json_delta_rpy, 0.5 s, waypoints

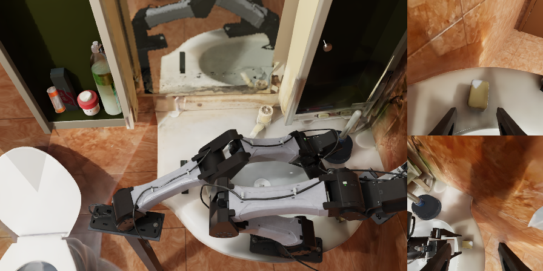R 97 -406 251, 49 -56 -67, -75 -67 0, 58. L 140 -364 30, -64 -61 -48, -70 71 3, 49. Camera -271 -38 1051, 49 8 -87, 15 -99 0

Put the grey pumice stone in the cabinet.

{"right": {"position": {"x": 0.1, "y": 0.0, "z": 0.1}, "rotation": {"roll": -0.1, "pitch": -0.1, "yaw": 0.1}}, "left": {"position": {"x": -21.6, "y": -17.1, "z": -11.1}, "rotation": {"roll": 0.6, "pitch": -0.2, "yaw": -0.3}, "grip": 0.55}}
